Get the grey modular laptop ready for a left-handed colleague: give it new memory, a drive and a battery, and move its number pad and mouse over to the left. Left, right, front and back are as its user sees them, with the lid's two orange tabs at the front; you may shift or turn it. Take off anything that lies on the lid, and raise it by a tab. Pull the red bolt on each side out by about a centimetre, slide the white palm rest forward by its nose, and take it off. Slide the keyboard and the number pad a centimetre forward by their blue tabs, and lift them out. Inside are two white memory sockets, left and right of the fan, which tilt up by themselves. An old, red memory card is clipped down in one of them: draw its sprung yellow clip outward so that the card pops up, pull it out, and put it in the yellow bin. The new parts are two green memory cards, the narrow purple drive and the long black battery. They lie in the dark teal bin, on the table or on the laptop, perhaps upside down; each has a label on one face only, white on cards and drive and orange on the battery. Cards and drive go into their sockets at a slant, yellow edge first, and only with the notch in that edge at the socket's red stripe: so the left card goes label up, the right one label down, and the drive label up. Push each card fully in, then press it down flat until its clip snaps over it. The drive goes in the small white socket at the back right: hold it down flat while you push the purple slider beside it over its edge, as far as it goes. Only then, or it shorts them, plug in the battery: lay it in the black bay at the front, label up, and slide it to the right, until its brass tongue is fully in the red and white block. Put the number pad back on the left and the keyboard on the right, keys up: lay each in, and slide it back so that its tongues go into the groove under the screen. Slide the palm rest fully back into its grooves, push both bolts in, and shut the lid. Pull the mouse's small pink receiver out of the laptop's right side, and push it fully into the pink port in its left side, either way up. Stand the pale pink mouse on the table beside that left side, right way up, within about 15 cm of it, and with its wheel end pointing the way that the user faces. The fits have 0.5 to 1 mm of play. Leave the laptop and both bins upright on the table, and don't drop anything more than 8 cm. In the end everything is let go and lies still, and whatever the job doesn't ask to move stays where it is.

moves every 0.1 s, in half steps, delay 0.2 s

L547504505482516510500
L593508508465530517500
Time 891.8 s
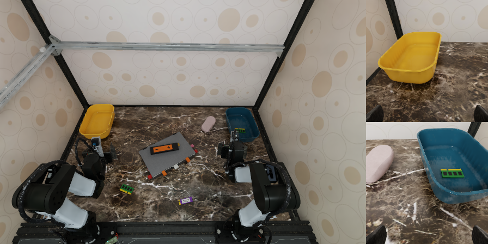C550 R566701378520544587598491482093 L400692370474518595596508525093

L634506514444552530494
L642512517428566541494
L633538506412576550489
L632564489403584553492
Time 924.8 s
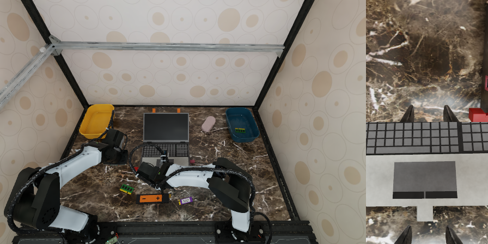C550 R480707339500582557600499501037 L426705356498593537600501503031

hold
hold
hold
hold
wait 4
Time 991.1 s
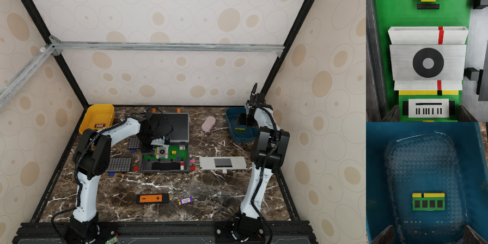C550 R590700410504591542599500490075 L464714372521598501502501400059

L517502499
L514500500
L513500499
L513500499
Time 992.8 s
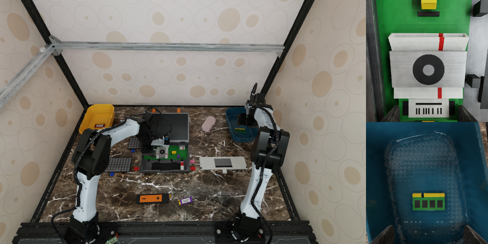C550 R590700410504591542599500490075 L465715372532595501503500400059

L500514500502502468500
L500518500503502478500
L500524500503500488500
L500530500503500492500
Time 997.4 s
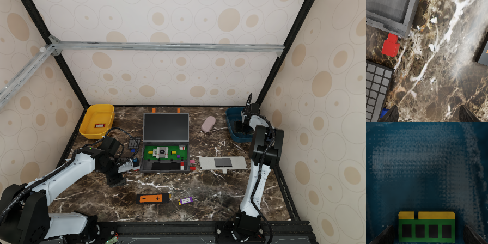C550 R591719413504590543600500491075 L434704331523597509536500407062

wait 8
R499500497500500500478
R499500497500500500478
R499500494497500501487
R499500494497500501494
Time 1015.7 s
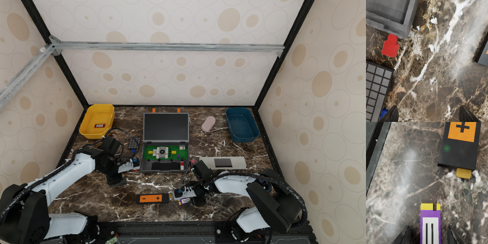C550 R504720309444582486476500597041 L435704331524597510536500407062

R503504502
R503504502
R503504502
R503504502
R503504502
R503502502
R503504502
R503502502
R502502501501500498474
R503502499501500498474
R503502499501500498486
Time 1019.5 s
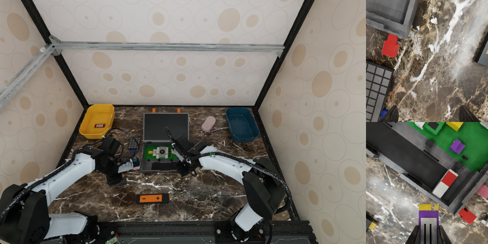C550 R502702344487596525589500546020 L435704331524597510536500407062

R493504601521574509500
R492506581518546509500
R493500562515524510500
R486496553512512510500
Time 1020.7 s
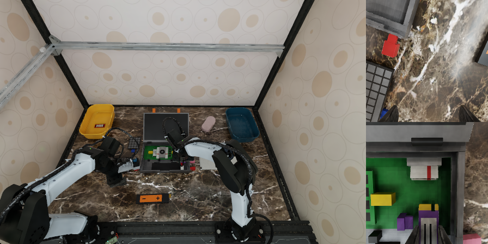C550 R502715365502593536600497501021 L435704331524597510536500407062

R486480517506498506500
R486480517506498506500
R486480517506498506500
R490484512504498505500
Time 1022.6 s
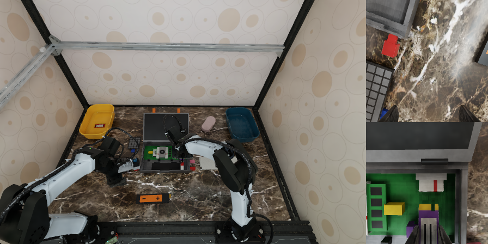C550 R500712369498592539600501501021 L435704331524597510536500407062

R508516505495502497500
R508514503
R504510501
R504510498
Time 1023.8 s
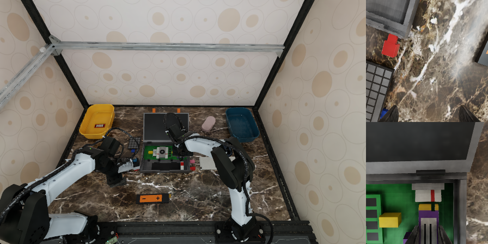C550 R501714371500593537600500500021 L435704331524597510536500407062

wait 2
R501502503
R498502506
R501502510
R501500510
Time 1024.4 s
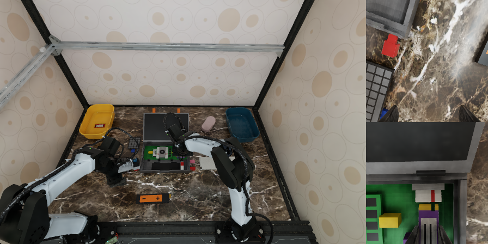C550 R501714371500593537600500500021 L435704331524597510536500407062

R502500511
R502500511
R503502514
R503502514
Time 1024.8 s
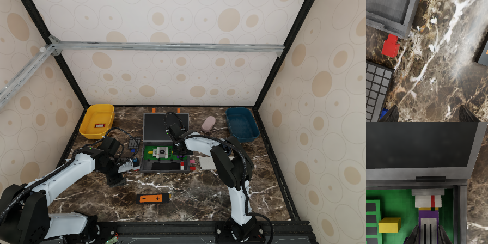C550 R501714373500593537600500500021 L435704331524597510536500407062

R500500514
R500500514
R501500513
R501500513
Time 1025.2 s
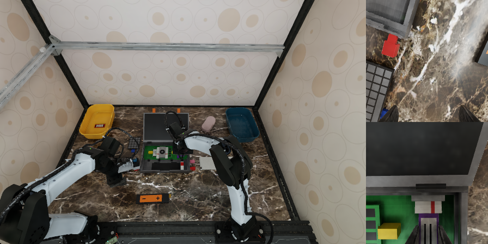C550 R501715374500593535600500500021 L435704331524597510536500407062

R500500512
R501500513
R501500513
R501500513
R500500512
R500500512
R499500504
R499502497
R499502497504502501514
R499502497504502501513
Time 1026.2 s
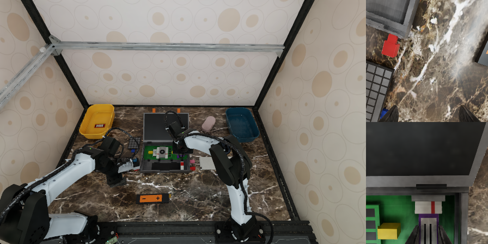C550 R501715374500594535600500501021 L435704331524597510536500407062

R502502494503500499509
R506506487
R508508484
R508504484
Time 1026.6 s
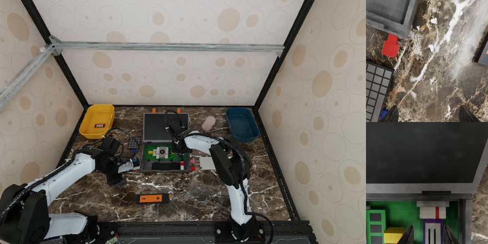C550 R500714376498593537600502501033 L435704331524597510536500407062

R507500490
R503496495
R503476495
R502458494
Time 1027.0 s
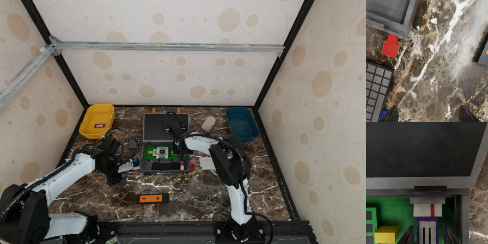C550 R501716374500593536600500500033 L435704331524597510536500407062

R499446490
R494436491
R484448485502500501500
R475464476
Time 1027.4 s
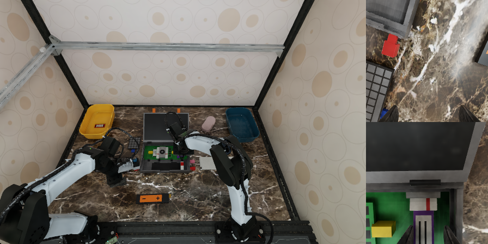C550 R502714373501594535600499500033 L435704331524597510536500407062

R469480470499500502500
R470486469497500501500
R480484480
R489484491
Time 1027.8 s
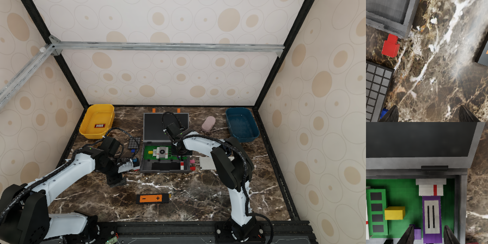C550 R499712369502594534600498501033 L435704331524597510536500407062

R494482498
R494482501
R492482502
R492482502
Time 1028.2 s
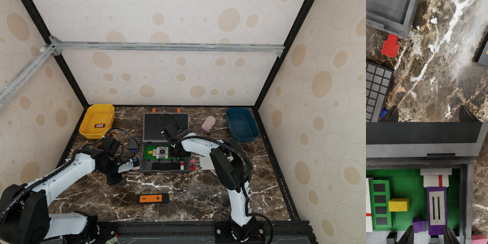C550 R498712367502594533600497500033 L435704331524597510536500407062

R492482502
R492484502
R494488501
R496490502
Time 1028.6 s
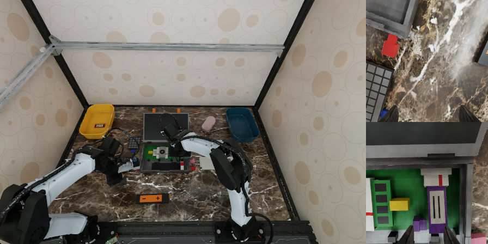C550 R498711367502594533600498500033 L435704331524597510536500407062

R498494503
hold
hold
hold
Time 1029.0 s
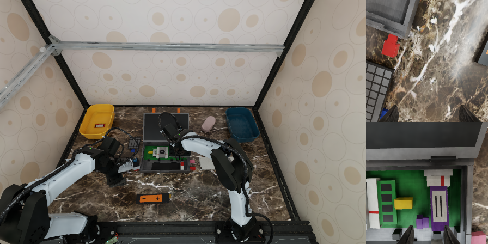C550 R497710367502594534600498500033 L435704331524597510536500407062

R498508499
R497516498500498500500
R497522498500498500505
R497530498499498502505
R499538497
R503546495
R504550493
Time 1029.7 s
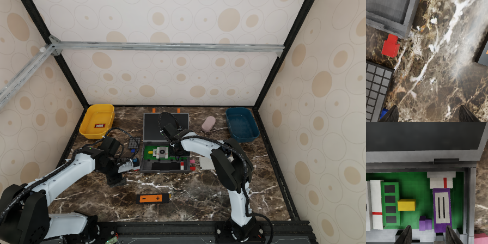C550 R496710368500594535600500500037 L435704331524597510536500407062

R504554493
R504550493495498497500
R504546493495498497500
R506544494493498496500
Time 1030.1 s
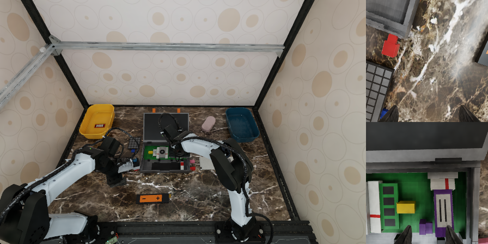C550 R496712368499593536600500500037 L435704331524597510536500407062

R508544491493498496500
R509544489492498495500
R509544489492498495500
R508540491492498495500
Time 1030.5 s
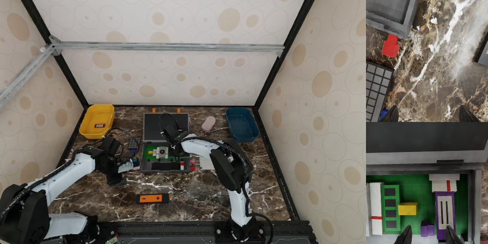C550 R496712368499593537600501500037 L435704331524597510536500407062

R504526493495498497500
R501510498
R501508498
R501508498
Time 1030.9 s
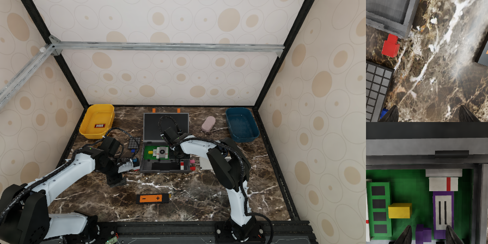C550 R497716367501594535600499501037 L435704331524597510536500407062

R507508497497500501495
R513506499497500501495
R520506499497500501490
R522506500498500503493
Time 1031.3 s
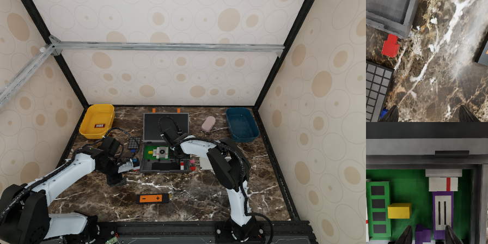C550 R497716367502594535600498502033 L435704331524597510536500407062

R523506501496500502490
R523506501497500501494
R521506502497502501494
R519506503
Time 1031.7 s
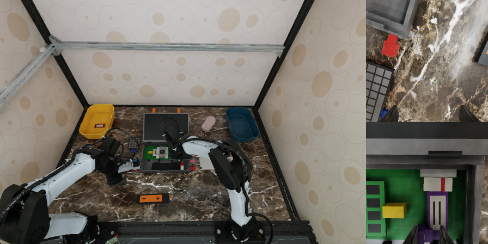C550 R498716367500594535600499503022 L435704331524597510536500407062

R518504502
R516502501497504498500
R514492500497504498500
R510482499497504498500
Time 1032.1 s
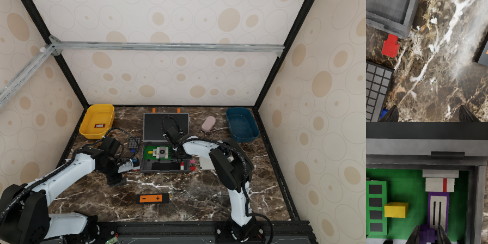C550 R498716367498594535600500504020 L435704331524597510536500407062

R509472497497504498500
R508462496497504498500
R502452482497504498504
R497442472498504496505
R499444476
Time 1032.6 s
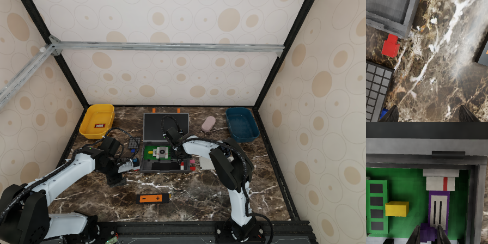C550 R498716367499594534600500504020 L435704331524597510536500407062

R497444486
R497444501508506503500
R496442509509506504500
R496444509509506504500
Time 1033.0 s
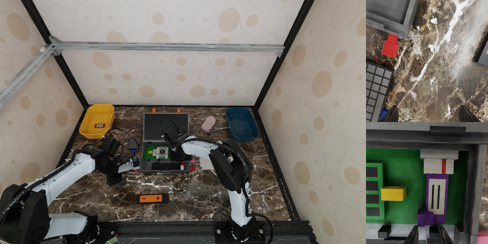C550 R499716363502596530600497504023 L435704331524597510536500407062

R496444509509506504500
R496450509509504504500
R497468508508502503500
R499492502
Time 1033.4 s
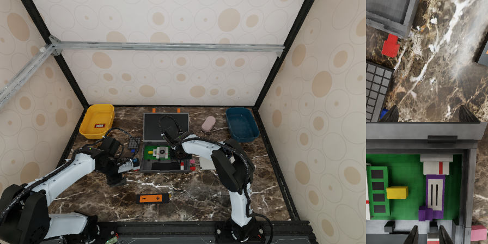C550 R498710364501595533600499502023 L435704331524597510536500407062

R501506498
R501508498
R500508500
R500508500
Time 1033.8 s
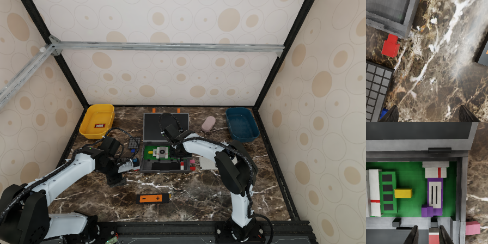C550 R498707365501594534600499501023 L435704331524597510536500407062

R500508500
R500508500
R500508500
R500508500
R500508500
R501508498
R501508498
R501508498
R502506497
R502506497
R501506498
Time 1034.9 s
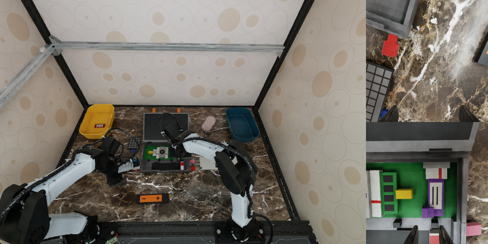C550 R498708365500594535600499501023 L435704331524597510536500407062

R501504498
hold
hold
hold
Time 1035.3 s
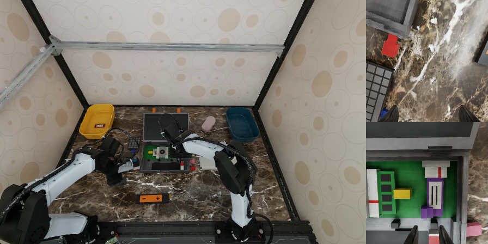C550 R498709364501594534600499501023 L435704331524597510536500407062

hold
R542490484501500503500
R582482470502500504500
R626478451507500507506 L534506481500508500500
R640464458519500515506 L567510463500516500500
R641474461526498515510 L602518443500528500500
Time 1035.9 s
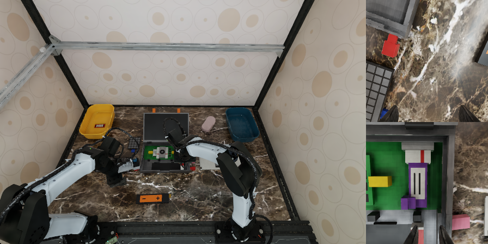C550 R507712359504595531600496501025 L435704331524597509536500407062

R635488462530494513508 L612522435500532500500
R630498466531490508508 L612524439502530501500
R628500469531488504500 L608528444502526501500
R604494480527486503500 L592526458502514501500
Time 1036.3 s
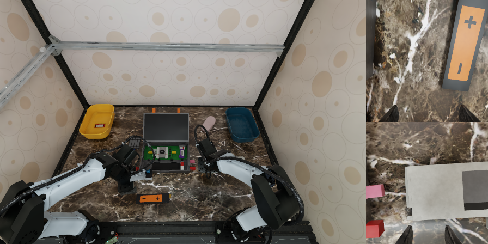C550 R538712346503592540600499496038 L454706319526596502513499401062

R583490487522484503500 L581516472506504499500
R537484503517482504500 L554504495507496497500
R505484511512482503500 L536496511508494496500
R485486516509484504500 L518494519508492496500
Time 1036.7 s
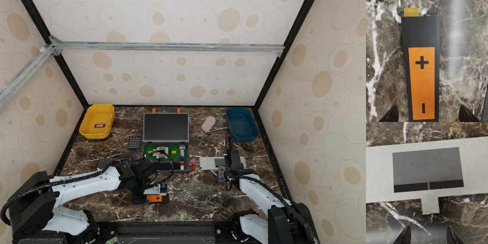C550 R558713341505588547600498494039 L466711309524597498503497400062

R484486513508488505500 L511496519507494497500
R487488513508492505500 L511496517506496499500
R488488511506494506500 L509496515506498499500
R491490511507496504500 L508496513
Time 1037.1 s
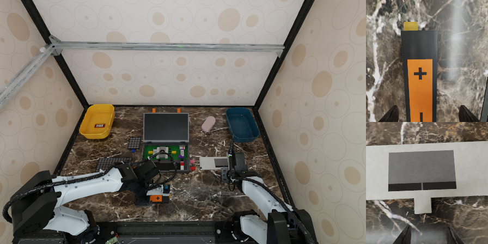C550 R557713341502587549600498499039 L467710310525597499505498400062

R495490508505498503500 L504498508
R498492506 L502498504
R499494504
hold
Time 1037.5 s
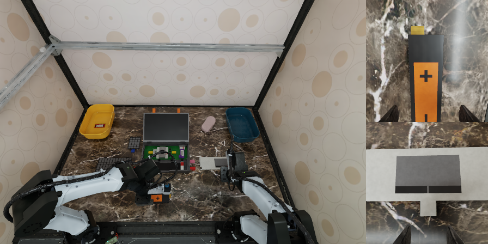C550 R555712342499586551600500502039 L468710312526597502506500400062

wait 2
L504520501
L508538503499500497500
L509546501
L504548498
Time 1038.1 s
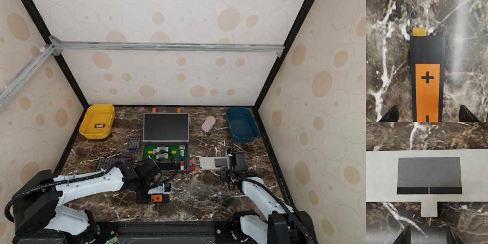C550 R555712343499586551600500502039 L470711313526596502506501400062

L501540496
L499536494
L497526493
L493520488
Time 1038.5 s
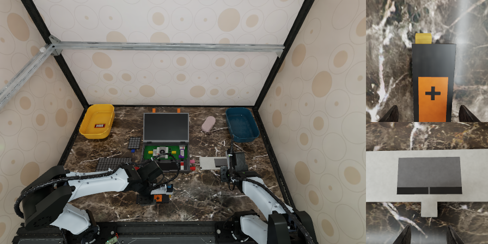C550 R555712343499586551600500502039 L471716314527596503506501400062

L491514489
L489514488
L485514486
L485514486
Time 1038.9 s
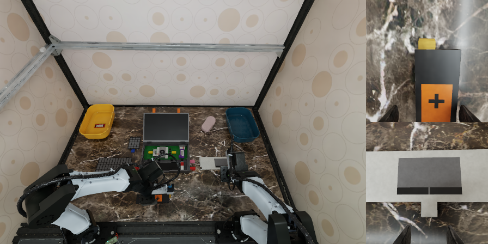C550 R555711343499586551600500502039 L472717314528596504506502400062

L487512487
L496504492
L501500496
hold
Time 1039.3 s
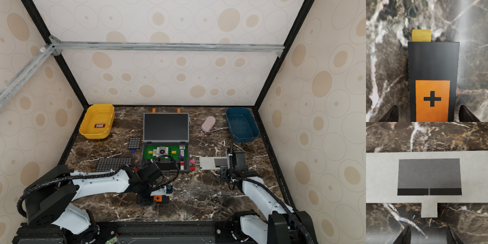C550 R555711343499586551600501502039 L470719313527596502506501400062

hold
L501500498499502497470
L501498498499502497470
L501500498501502498484
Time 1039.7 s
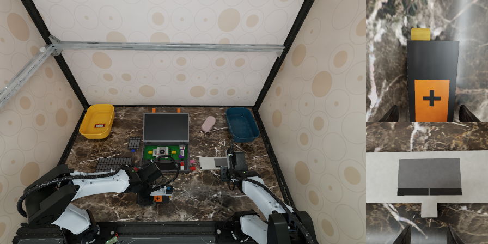C550 R555711343499586551600501502039 L470719313527596502506500400048

L501498498500502500491
L501498498500500500491
L500498500500500500491
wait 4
L500482500
L501464503
L506452535
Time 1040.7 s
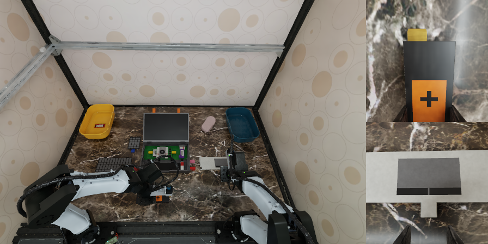C550 R555711343499586551600500502039 L470719313527596502506500400041

L516446570498502499490
L525438615496504499490
L525442634491508503490
L521452636488512504490
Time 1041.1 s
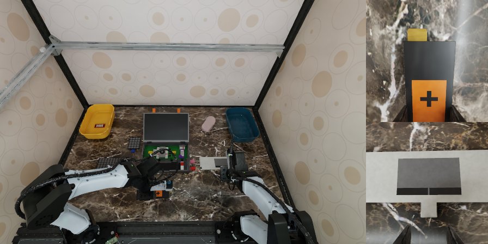C550 R555711343499586551600500502039 L472711322528596502508500400041

L518460629486516503490
L511490600486516503490
L507516577486514503490
L504532534488512504490
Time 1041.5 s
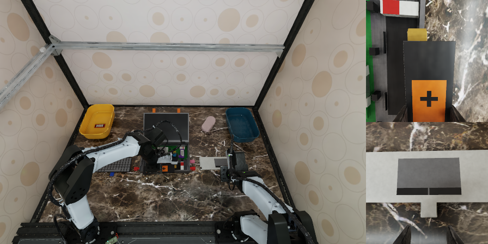C550 R555711343499586551600500502039 L477704348529596500507498400041

L507536512491510503490
L511528498494506501490
L516524498
L514516500
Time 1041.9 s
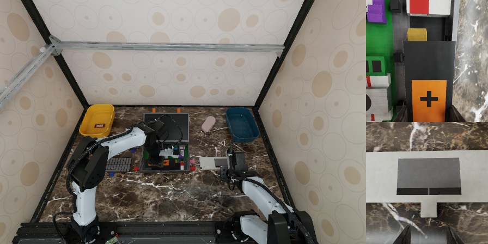C550 R555711343499586551600500502039 L476710352526596494504493400041

L513514499
L509512497
L507512497
L507512497
